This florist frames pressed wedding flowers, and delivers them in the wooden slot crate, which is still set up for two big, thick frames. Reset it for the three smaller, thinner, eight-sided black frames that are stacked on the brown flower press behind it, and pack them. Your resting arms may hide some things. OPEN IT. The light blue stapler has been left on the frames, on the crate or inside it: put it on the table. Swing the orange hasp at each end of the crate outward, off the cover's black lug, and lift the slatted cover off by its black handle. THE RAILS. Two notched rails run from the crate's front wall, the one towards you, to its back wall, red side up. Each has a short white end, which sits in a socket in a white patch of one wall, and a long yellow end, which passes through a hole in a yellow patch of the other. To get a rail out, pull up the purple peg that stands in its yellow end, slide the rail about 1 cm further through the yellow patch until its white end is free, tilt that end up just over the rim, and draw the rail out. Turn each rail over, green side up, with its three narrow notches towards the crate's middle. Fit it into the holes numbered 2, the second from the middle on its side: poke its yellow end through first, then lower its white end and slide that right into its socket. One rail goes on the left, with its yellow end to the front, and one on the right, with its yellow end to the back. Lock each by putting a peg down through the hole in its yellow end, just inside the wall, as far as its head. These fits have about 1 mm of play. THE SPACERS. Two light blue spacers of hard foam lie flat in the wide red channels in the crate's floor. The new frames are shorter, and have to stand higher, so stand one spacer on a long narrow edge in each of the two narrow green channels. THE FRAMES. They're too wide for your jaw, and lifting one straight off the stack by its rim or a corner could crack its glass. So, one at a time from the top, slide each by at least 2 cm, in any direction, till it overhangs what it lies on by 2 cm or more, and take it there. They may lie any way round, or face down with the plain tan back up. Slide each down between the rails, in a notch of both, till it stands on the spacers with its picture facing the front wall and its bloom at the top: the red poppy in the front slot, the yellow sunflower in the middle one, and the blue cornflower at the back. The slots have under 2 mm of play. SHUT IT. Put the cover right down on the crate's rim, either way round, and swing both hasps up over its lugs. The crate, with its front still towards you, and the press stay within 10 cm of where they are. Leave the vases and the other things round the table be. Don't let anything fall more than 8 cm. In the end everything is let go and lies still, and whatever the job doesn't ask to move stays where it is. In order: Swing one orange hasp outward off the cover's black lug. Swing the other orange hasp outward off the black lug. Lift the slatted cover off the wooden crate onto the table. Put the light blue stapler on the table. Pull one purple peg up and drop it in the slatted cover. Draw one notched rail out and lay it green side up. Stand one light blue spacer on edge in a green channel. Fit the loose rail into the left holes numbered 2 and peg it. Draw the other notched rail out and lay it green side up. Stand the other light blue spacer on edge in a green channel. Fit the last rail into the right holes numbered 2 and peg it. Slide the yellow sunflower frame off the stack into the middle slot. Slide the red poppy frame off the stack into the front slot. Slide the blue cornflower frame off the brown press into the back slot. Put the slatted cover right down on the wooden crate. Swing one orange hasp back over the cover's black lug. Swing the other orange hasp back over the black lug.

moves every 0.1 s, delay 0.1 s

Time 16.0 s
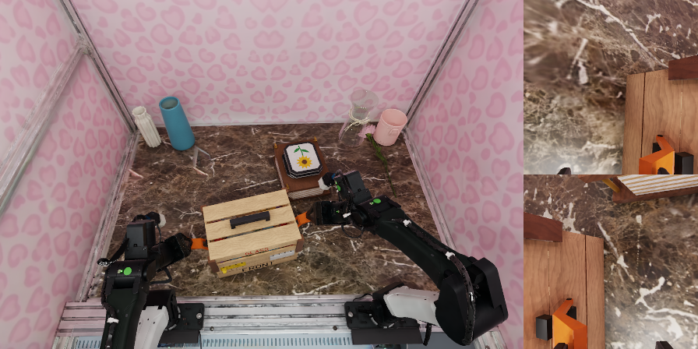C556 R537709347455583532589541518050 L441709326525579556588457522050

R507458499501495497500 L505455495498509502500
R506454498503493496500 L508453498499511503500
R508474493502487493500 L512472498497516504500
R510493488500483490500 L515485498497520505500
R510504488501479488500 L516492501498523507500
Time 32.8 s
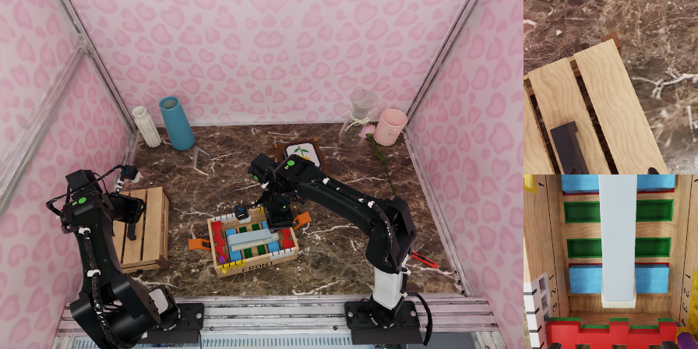C556 R503703338482598497478499598057 L408694352514584553594505467039

R483507502503501498500 L527501498495524497500
R492504504502502499500 L530500498496527496500
R493502504 L532500497496528496500
R493502504 L532500496497528495500
R493502504 L533500495497529495500
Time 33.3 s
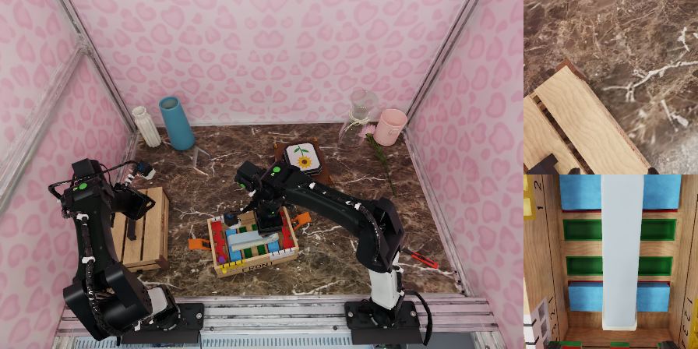C556 R500704338483599499478498598057 L416692354530584545580504440039

R494503503 L533499494498529494500
R496504502 L533498493498529494500
R497502501 L532498492498527494500
L529499491498524493500
R498499500 L526500491498520493500
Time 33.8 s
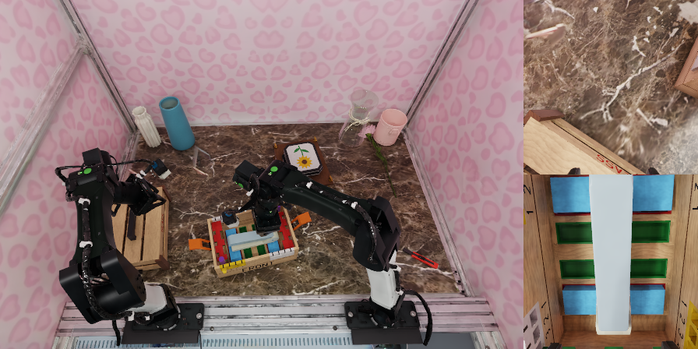C556 R499705339484599499479497598057 L425690356544583536558505418039

L519502491497514494500
L517501491497512494500
L516501492497511494500
L517501492496511494500
L518501492496511494500
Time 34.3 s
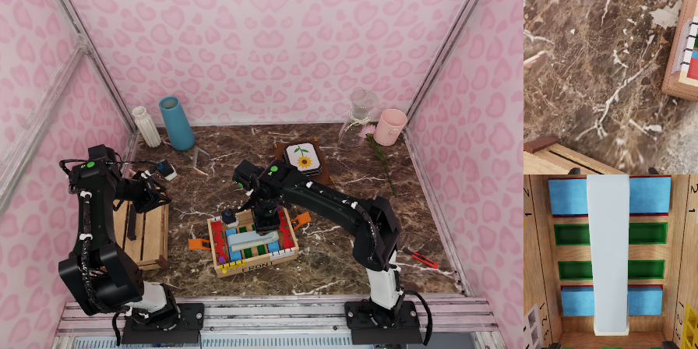C556 R498704339483599500479497598057 L430688356551580530542507409039

L518501492496511494500
L515501492496509494500
L512502492495506495500
L509503491495503495500
L508504491494502495500
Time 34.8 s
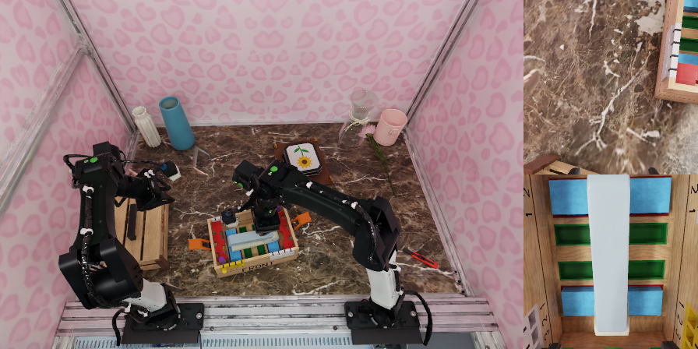C556 R498704339483599500479497598057 L432688356555579526534508406039

L508504492494501495500
L508504492494501495500
L506504493495501496500
L505503494496501497500
L503503496497500499500
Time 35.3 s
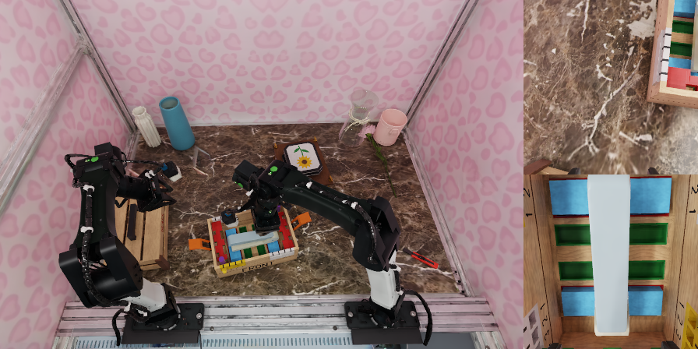C556 R498704339483599500479497598057 L434688355558578523533504406039

L502502497
L500502498
L499502499
L499502499
L499502499
hold
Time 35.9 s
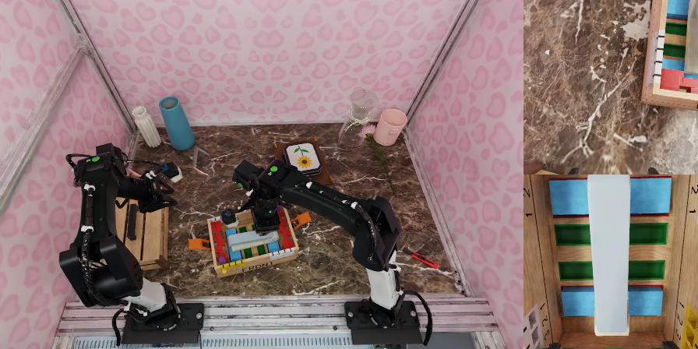C556 R498704339483599500479497598057 L435688354559578522532502405039

hold
hold
hold
R496511498
R492522497
R489532496
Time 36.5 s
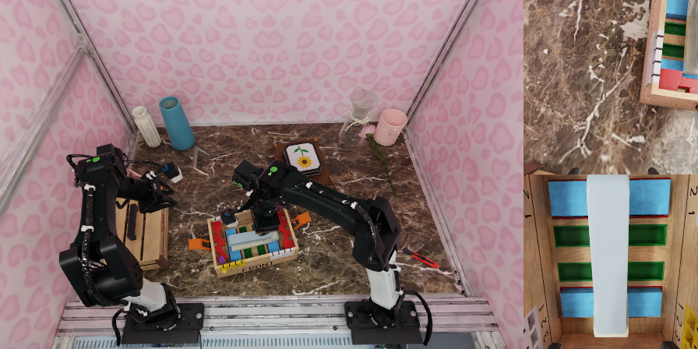C556 R498705339483599500479497598057 L435689354559578521533501406039

R488537497
R488537499
R489532501
R490527502
R493517503
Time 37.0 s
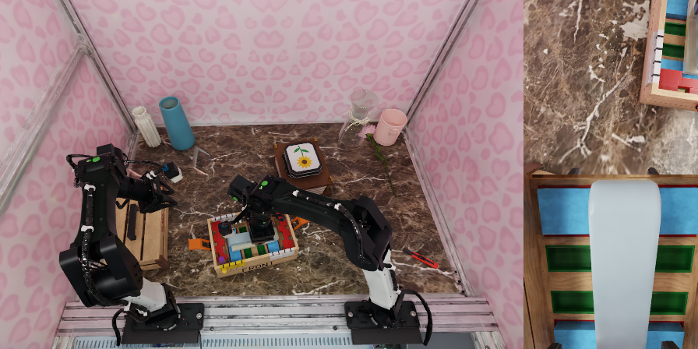C556 R494718337484599499478498597057 L435689354559578521533501406039

R495516502
R497515501
R498516500
R499516499
R499515499
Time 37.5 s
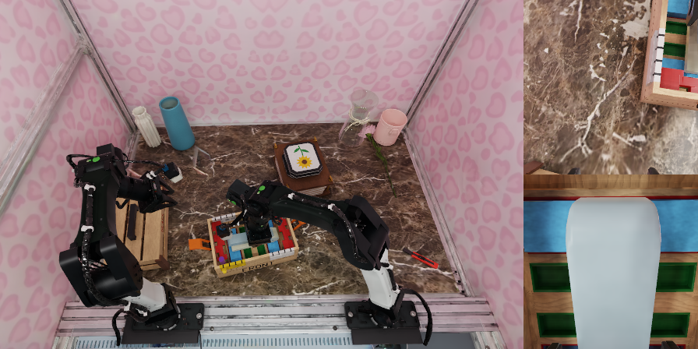C556 R492723337483598500478497598057 L434689354558578522533502406039

R499515500
R499515500
R500513499
R501510499
R502507499
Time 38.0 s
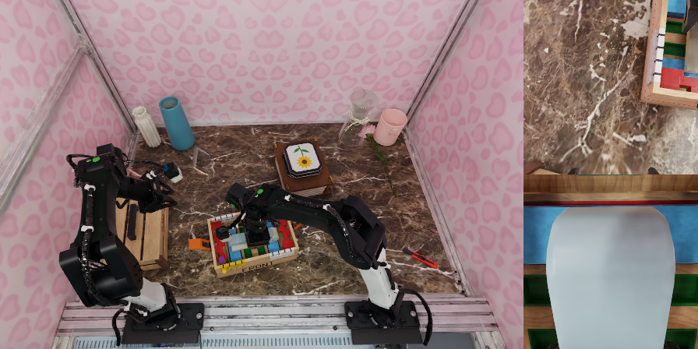C556 R491726337482598500478496598057 L434689354558578522533502406039

R502506500
R503506499
R503505499
R502504500
R501502500
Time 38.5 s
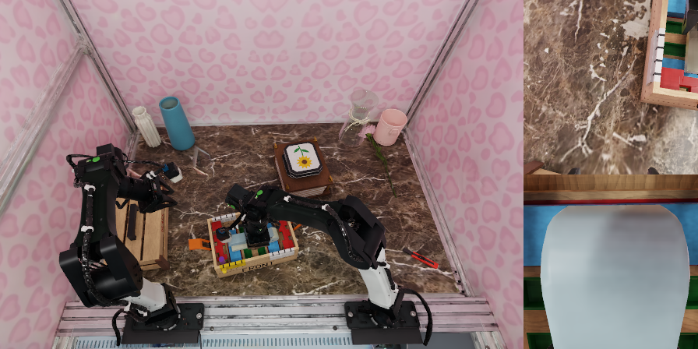C556 R492727337483599499479497598057 L434689354558578522533502406039

hold
hold
hold
R500500500500499501460
R500500500500499501460
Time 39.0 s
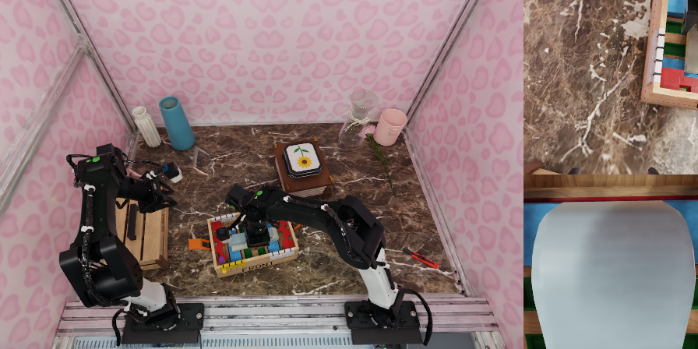C556 R492728337483599500479497598037 L434689354558578522533502406039

R500499500500499501462
R500499500500499500465
R500499500500499500465
R500499500500499500465
R500492500
R500485499
R500478499
R499471500
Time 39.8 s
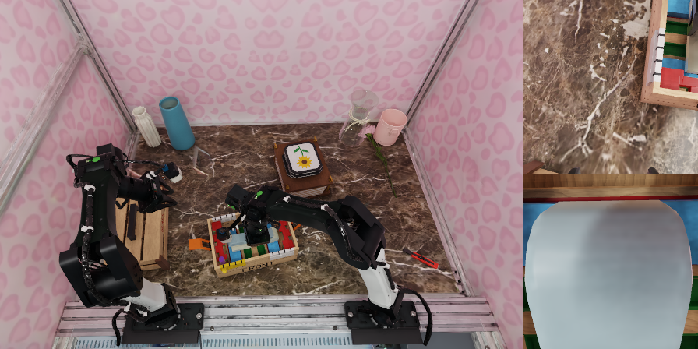C556 R492728337485599499479498598036 L434689354558578522533502406039

R498459501
R497450502501500503490
R498446501501500503490 L508501487499500501492
R500445500501500503490 L515502475498499503492
R502448498 L519501467498499504500
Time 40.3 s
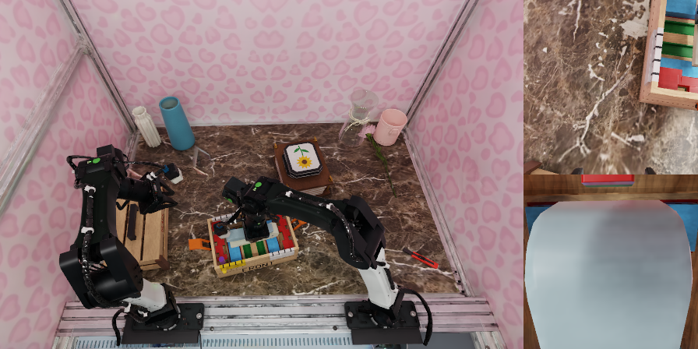C556 R491717338485599499479498598036 L436690351558579521533501406032

R506450499501501502490 L520502465498498506500
R510451500501503502490 L519506466496497506500
R512452501501504502490 L517510468495497506500
R521457504501509502490 L516510468495497507500
R528459506502513503490 L516510467495497507500
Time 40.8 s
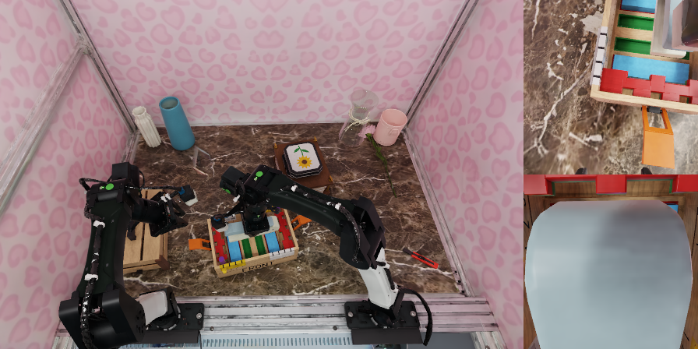C556 R492707337486599498479499598036 L445690336553583519532502405032

R534463508502516503490 L516509468495497508500
R539467508502519502490 L517510470495499509500
R541473507502520502490 L519512471494500510500
R539477506502520502490 L519513473494500510500
R539479505502520502490 L523513480496501510500
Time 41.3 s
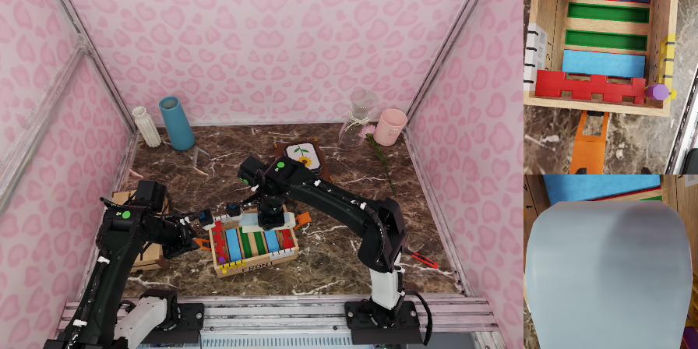C556 R506700338487599500500500600036 L455694319544589510523500403032

R537479505503521503490 L527512487498502510500
R535481504504520503490 L530511493499502510500
R538482503504522503490 L519507502501497507500
R540484503505524504490 L508504510501493504500
R533485504505521504490 L501502513502492502500
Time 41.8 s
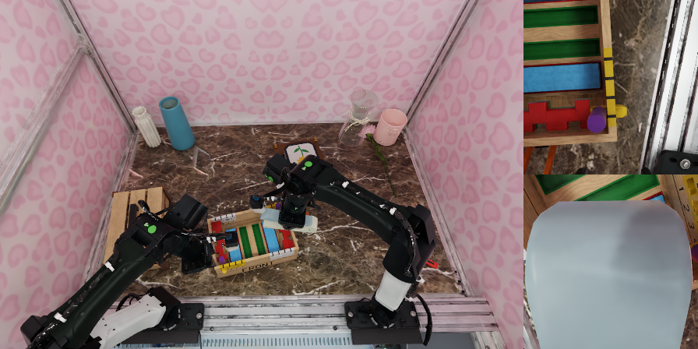C556 R520698338489599502521500598036 L464697312536593503513498401032

R533486502505522504490 L501500510502495501500
R534488501505523504490 L501500508502497501500
R530491500505519503490 L501500508502498501500
R533492499505521503490 L502500506
R533494498505522504490 L502499504
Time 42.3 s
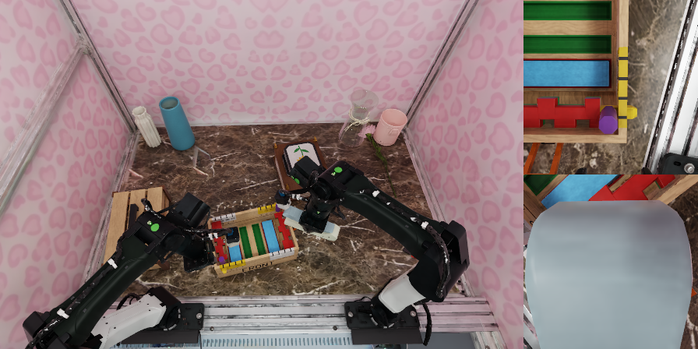C556 R534698335490599505544499590036 L464698314534594506518499402032

R528495499505520503490 L501499503
R531495502505521503490 L501498502
R533498505506522503490 L501498501
R529499505505519503490 L501498500
R531499507505520502490
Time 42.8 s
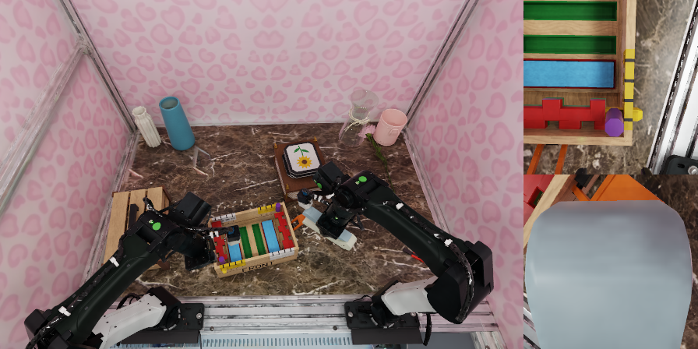C556 R549702332493599508567499574036 L464698315534594507519500402032

R532500510506520502490
R531501510505519502490 L500498500
R534501510506519502490
R534501511506519502490
R532501511506518502490
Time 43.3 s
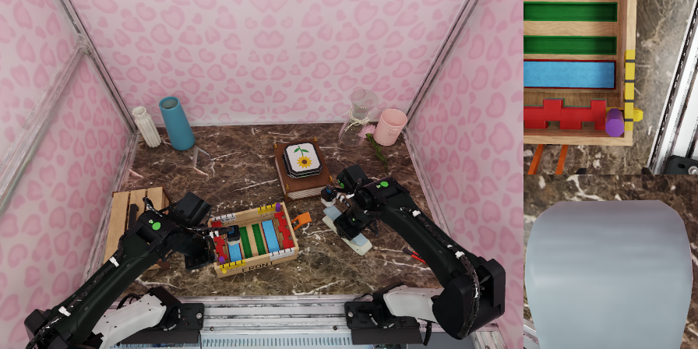C556 R560705333495599509581499559036 L464698315534594507519500402032

R534501508506518501490
R536502507506518501490
R532501506506516501490
R533503503506517500490
R534504501506517500490
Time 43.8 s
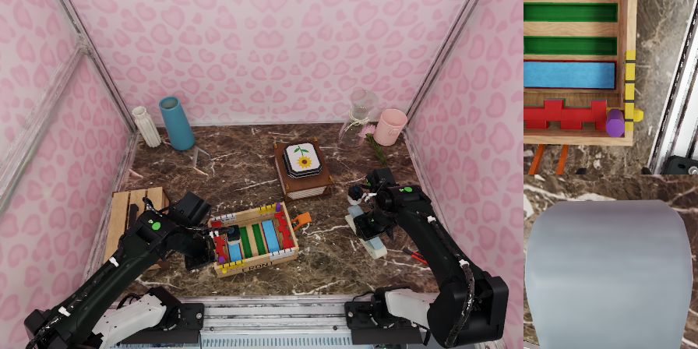C556 R575710333498599510594499534036 L464698315534594507519500402032

R531503501506515500490
R532504499506515499490
R532507498507516499490
R526505499506512499490
R522509499506511499490
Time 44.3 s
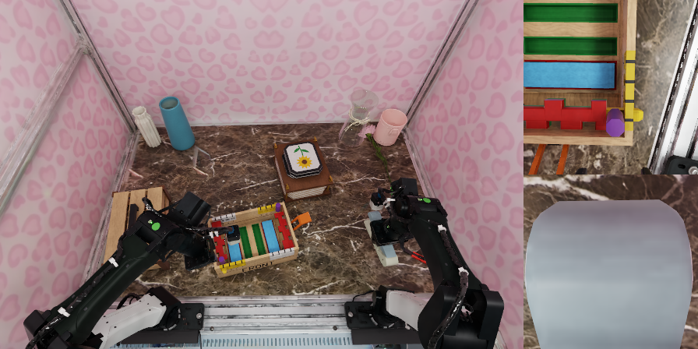C556 R587716328501599510600498509036 L464698315534594507519501402032

R520513501507510499490
R518521500506508499490
R515520503507506498490
R510516509508503498490
R507511512508502498490
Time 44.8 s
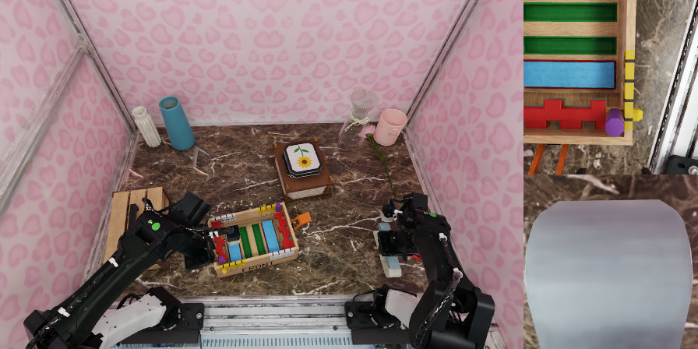C556 R591727324502600509600498499036 L464698315534594507519500402032

R507508514508501498490
R506506513507500498490
R505506512506500499490
R504504511505500499490
R504503510505501499490
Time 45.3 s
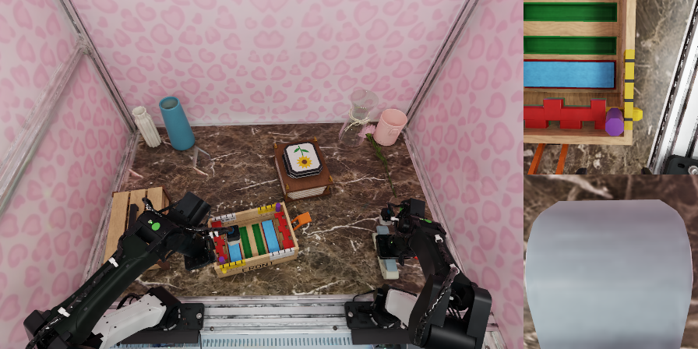C556 R592732325502599512600498499036 L464698315534594507519500402032

R504503509505501499490
R504504509505501499490
R504501509504501499490
R503500507503501500490
R502499504
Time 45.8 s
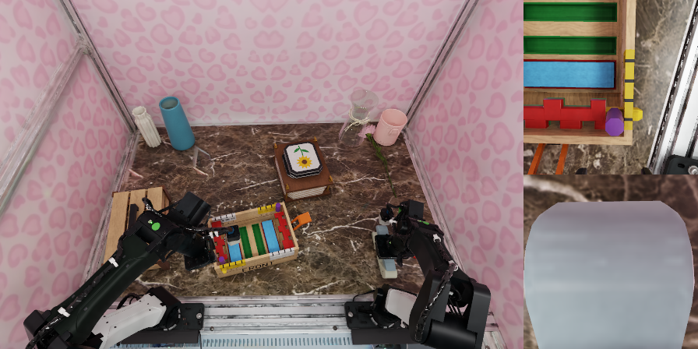C556 R593734327503599514600497499036 L464698315534594507519500402032

R502499503
R502499502
R502499502
R501498502
R501498502
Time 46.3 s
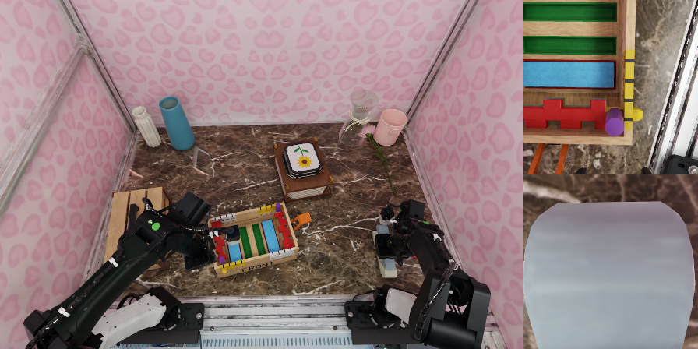C556 R593734327503599515600497498036 L464698315534594507519500402032

R501498502
R501499501
R501498502
R500499502
R500499502
R500499502
R500499502
R500499501
R500499502
R500499501
R500499501
R501499501
R500499501
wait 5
R500499501500500499524
R501499501500500499524
R501499501500500500522
